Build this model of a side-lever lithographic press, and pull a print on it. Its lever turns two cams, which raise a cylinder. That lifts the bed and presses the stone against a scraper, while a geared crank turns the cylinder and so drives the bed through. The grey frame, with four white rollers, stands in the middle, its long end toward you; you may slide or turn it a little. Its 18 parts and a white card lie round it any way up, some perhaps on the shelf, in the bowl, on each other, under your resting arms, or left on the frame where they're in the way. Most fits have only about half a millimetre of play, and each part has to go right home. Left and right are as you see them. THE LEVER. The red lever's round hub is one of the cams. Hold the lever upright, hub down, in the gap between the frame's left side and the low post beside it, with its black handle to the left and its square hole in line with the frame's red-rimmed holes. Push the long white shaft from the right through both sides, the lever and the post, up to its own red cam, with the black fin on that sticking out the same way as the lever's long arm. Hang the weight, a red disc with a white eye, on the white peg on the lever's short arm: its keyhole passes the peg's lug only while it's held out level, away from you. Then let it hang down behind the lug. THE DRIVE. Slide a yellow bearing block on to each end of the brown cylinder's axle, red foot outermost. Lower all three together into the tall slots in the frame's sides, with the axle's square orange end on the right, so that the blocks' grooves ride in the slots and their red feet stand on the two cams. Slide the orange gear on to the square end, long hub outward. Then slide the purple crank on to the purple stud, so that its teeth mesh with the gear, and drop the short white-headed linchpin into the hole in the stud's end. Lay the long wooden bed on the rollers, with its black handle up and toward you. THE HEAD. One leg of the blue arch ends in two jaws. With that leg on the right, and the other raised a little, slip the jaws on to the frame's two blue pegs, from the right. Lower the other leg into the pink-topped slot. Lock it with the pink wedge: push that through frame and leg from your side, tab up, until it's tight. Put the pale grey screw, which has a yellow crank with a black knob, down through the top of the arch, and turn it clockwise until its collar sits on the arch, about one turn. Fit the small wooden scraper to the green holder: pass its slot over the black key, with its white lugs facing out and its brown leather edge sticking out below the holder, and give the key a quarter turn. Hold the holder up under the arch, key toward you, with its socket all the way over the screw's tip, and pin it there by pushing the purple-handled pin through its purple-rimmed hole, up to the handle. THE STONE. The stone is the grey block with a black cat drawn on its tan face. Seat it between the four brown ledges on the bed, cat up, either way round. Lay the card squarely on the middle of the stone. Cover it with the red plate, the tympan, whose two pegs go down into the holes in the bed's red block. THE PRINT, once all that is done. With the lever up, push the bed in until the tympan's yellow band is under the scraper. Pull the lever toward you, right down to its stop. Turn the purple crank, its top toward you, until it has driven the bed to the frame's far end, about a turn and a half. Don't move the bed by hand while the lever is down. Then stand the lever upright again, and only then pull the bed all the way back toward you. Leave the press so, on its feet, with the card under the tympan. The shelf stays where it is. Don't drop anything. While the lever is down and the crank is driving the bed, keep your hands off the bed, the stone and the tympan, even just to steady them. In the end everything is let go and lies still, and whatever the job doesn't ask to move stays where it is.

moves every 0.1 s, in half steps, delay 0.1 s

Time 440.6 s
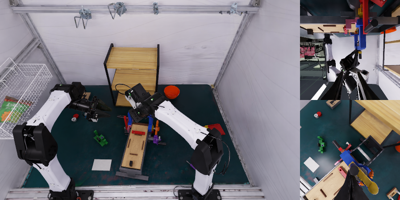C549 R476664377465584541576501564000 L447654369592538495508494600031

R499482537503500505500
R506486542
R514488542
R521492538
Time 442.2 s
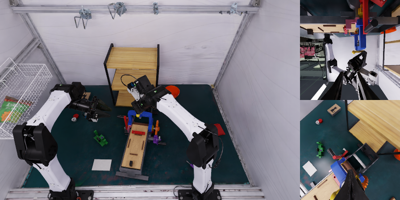C549 R478662386459582540574504567000 L447654369592538495508494600031

R525500510503508493500
R523500511503508493500
R523500511503508493500
R523500511503508493500
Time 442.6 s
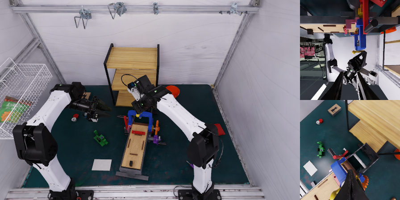C549 R478662386459582540574505567000 L447654369592538495508494600031

R523500511503508493500
R523500511503508493500
R523500511503508493500
R521500511504508493500
R521500511504508493500
R521500511504508493500
R521500511504508493500
R521500511504508493500
R521500511504508493500
R521500511504508493500
R519502512503508493500
R519502512503508493500
R517502512503508495500
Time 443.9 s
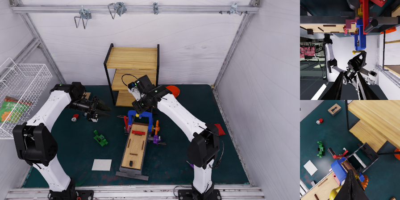C549 R478662386459582540574505567000 L447654369592538495508494600031

R517502512503508495500
R517502512503508495500
R517502512503508495500
R517502512503508495500
R515502513503508495500
R515502513503508495500
R515502513503508495500
R515502513503508495500
R515502513503508495500
R515502513503508495500
R515502513503508495500
R515502513503508495500
R515502513503508495500
R515502513503506495500
R515502513501508496500
R515502513501508496500
R515502513501506496500
R515502513503508495500
R515502513503506495500
R515502513501506496500
R515502513501506496500
R515502511503506495500
R513502513503506495500
R498496500497502497500
R483490490492496500500
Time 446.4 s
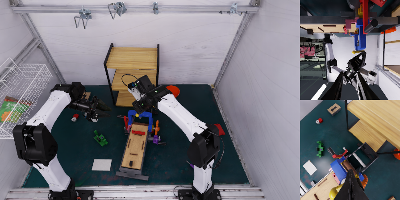C549 R479662385460582540574504567000 L447654369592538495508494600031

R482474494492498500500
R483460496
R476444504501498506500
R467436510507496511500
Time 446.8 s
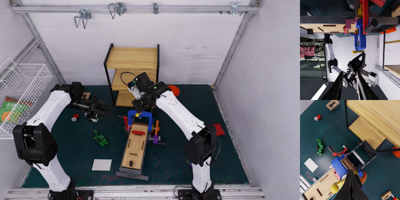C549 R480659384464586536575504566000 L447654369592538495508494600031

R462444513510496514500
R460456514512496516500
R461480499503492514500
R432488475496482519500
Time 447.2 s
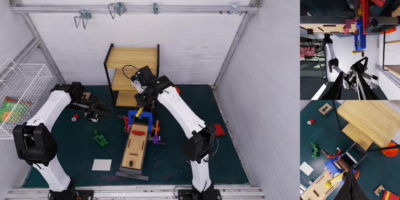C549 R487653392472585545581495558000 L447654369592538495508494600031

R413488463493476522500
R408488460493474524500
R415490461493474524500
R432490467493480522500
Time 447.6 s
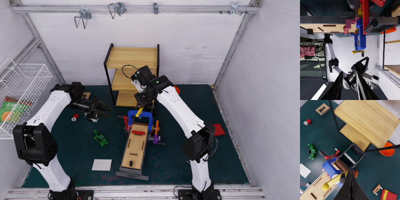C549 R481653390469584545578496562000 L447654369592538495508494600031

R454492478492484520500
R470494485492488516500
R478496487493490512500
R485498489494494510500
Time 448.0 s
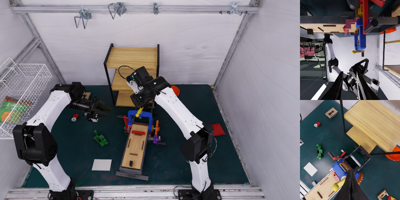C549 R478652388463583542576501565000 L447654369592538495508494600031

R490498494497496505500
R495498497
hold
hold
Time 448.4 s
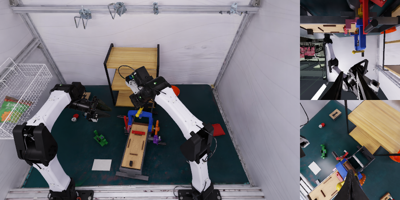C549 R476652387460582540575504566000 L447654369592538495508494600031

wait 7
R502502500
R530496507498510500534 L494522501523512511500
R558490517498518500534 L488546503547522524500
R580492518496524501522 L479570505568538537500
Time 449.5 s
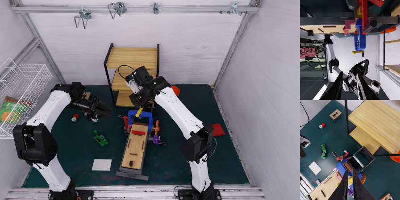C549 R477652388460582540576505565033 L447656369591541495511487599031

R598492516496526499500 L471588507581550547500
R599500501494520493500 L463596507584560550500
R592502490496514491500 L461600507584566552500
R593526478492506483500 L455600509580572553500
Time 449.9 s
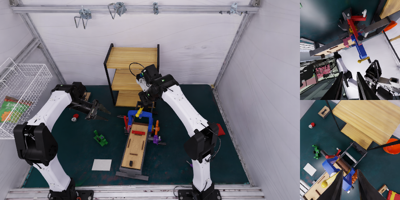C549 R491654392467585541583505555033 L442666370579561495539457582031

R599550468486502477500 L449594510576578554500
R606566461481498472500 L444586513575582554500
R604570455479494470500 L440584514569586556500
R609574441474492469500 L436580515562592555500
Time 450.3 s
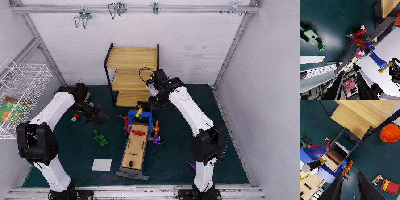C549 R506666388479593531584501553033 L435678371560580494573448544031

R615576430470490470500 L432574518559594556500
R616574417469490472500 L430568519552598555500
R614572409467488475500 L428562519546600557500
R609568396464488478500 L427554521540602556500
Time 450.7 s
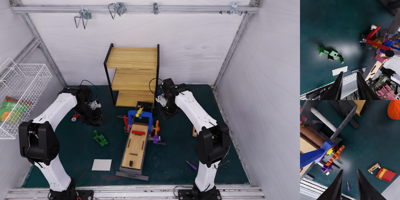C549 R522681377492599513583500555033 L427686372536593495593464494031

R605564389462486480500 L427550521534602556500
R600560377459486483500 L433542520525592552500
R597558370457486485500 L439534519519582547500
R586552360456486488500 L453526519515564538500
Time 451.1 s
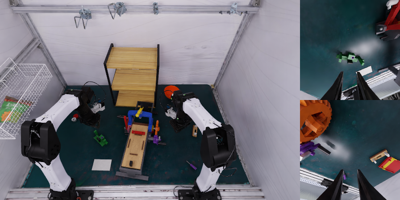C549 R538694362501600492582504558033 L418691373512599497586488451031

R580548353455486490500 L465520519511548528500
R567536359457488494500 L480522513507530519500
R557528367460490497500 L490528509503516512500
R542516391467492500500 L495526505502508508500
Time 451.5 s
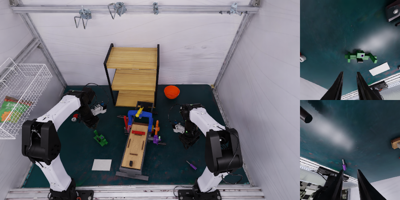C549 R549703341505595470580514558033 L415694374503600499577497436031

R532510408473494500500 L497520507501506506500
R521508431482494500500 L498512509503504505500
R513510443485496499500 L498510509503504505500
R508506457490496500500 L497510507501504506500
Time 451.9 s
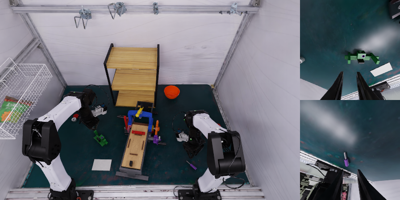C549 R552706334506593463579518558033 L415695374503600499577497436031

R507500468494498499500 L497510507501504506500
R508496473 L499508504
R506494474 L499506502
R508494471494498501500
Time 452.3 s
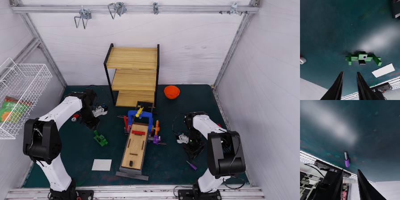C549 R552707334506593463579518558033 L415696375501600499576499435031

R508494471494498501500
R507494476494498499500
R504494481494498499500
R501496485494500499500
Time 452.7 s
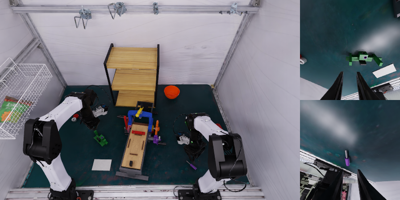C549 R553706332506593463579519559033 L415696375500600500575500434031

R499496488
R501498494
hold
hold
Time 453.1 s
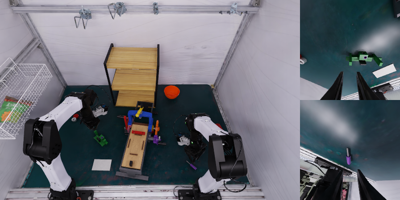C549 R553706330506592461579520558033 L415696375500600500575500434031

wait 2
R496522499501490498500 L501514504501500498500
R491546496505482495500 L500530510
R497556486503484495500 L500544510
R500556484501490498500 L500550510
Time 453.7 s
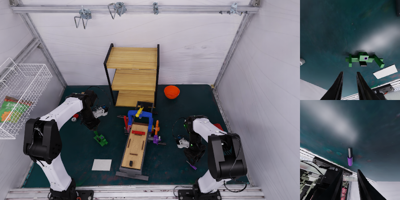C549 R552710326510590458576520562033 L415700375500600499575499434031

R502538500 L501546504501500498500
R500524510506498501500 L500540502500500498500
R498514519506498501500 L501524506
R499512515 L499512506
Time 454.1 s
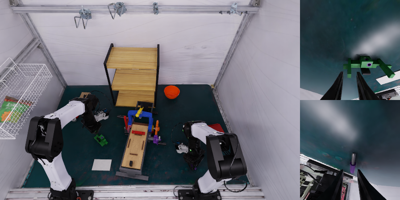C549 R553714324510590459576520562033 L414707374500600497575498434031

R499510513 L499502506
R498508511 L499500504
R500508508
R499506506
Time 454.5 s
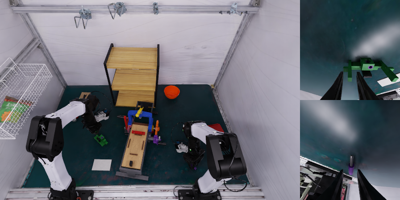C549 R553715325510591460575519563034 L414707374500600498575499434031

R499502504
hold
hold
hold
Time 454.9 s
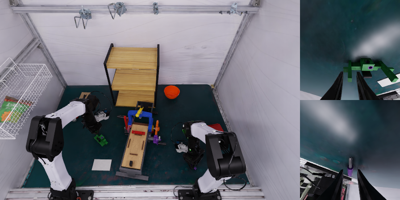C549 R553715326510591460575519563034 L415707375500600498575498434031

hold
hold
R500500500500500500466 L498500500500500500469
R500502500500500500466 L498500500500500502469
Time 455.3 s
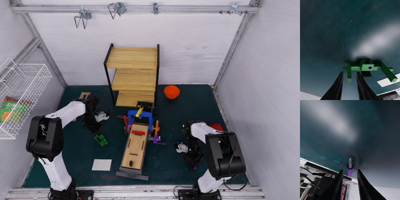C549 R553715326510591460575519563014 L415707375501600498575498434012

R500502500500500500487 L498500500500500502488
R500502500500500500489 L500500500500500502493
R500500500500500500489 L500500500500500502493
R500500500500500500489 L498500500500500502493
R499492496498502499490 L499492496499498502493
R500482490496502499490 L498486490496498501493
R496464499496510499490 L501468487496488501493
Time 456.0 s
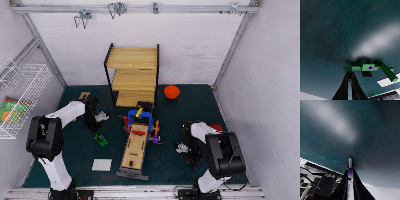C549 R553715326510591460575519563012 L415707374501600498575498434008

R490448511496516499490 L503450485496478501493
R479454550498534500490 L510436483500454502493
R469470577498548500490 L516426482504434501493
R459490596494560501490 L524428472506414501493
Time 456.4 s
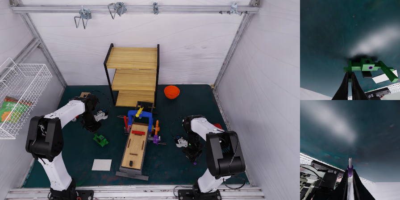C549 R551709335508592461580517557012 L415703372500600495585497447008

R457498603492566502490 L529434464506400501493
R457498605492568502490 L530448462506394501493
R459496606493566504490 L529462456504390499493
R464502593495558503490 L528478452501390498493
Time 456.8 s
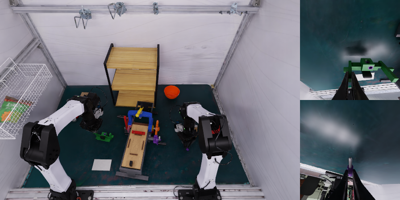C549 R545711356497592460593517532012 L419696367501600499599499490008

R470508581497550503490 L528484452500388498493
R480518544495534503490 L529488456501388498493
R487526522493522504490 L531490458503388497493
R493518504493516504490 L531498458505388497493
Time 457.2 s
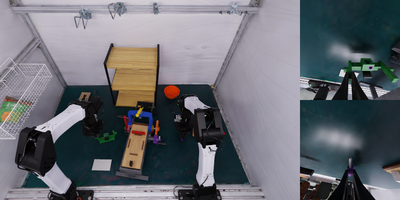C549 R542714366490592461597518517012 L423696359501600498592500540008

R495510503497512503490 L532502464507390494493
R496500507501510504490 L531510468507396494493
R495500505501508504490 L530516472507402494493
R495500505501508504490 L527518477505420495493
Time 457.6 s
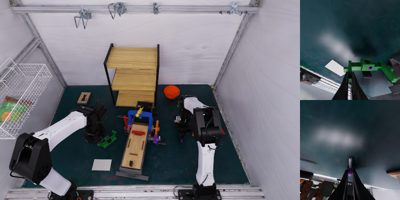C549 R542715366490591460597518515012 L427699351501600499563500578008

R497500507501508504490 L523520482505436497493
R497500505500506502490 L517518494507454496493
R497500505 L514518497507468496493
L508518498505480497493
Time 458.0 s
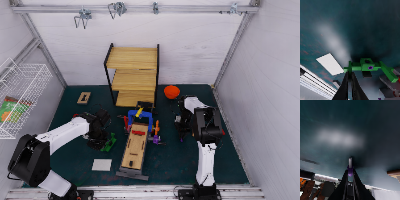C549 R542715367488591460597519512012 L430705347502600499542500591008

L505518497504488499493
L504508499504492499493
L504500501
L502498500
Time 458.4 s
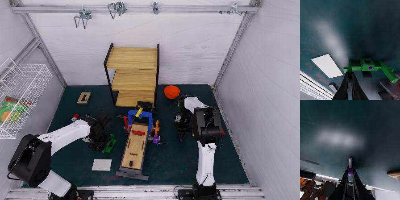C549 R541715367487591460597519512012 L430707347502600501538498593008

L501496498
L501496498
L501496498
L500496498
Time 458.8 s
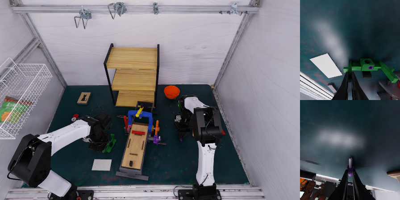C549 R541715367487591460597519512012 L431707347502600501537498593008

L498496499
L498496499
hold
hold
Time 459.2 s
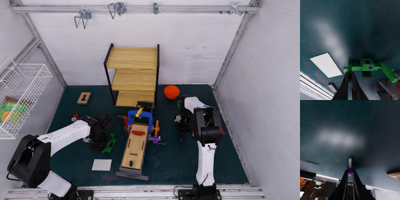C549 R541715367487591460597519512012 L431707347503600502537498593008

hold
hold
R500500500500500500523 L500500500498500500523
R500502502500500500523 L500502500498500500523
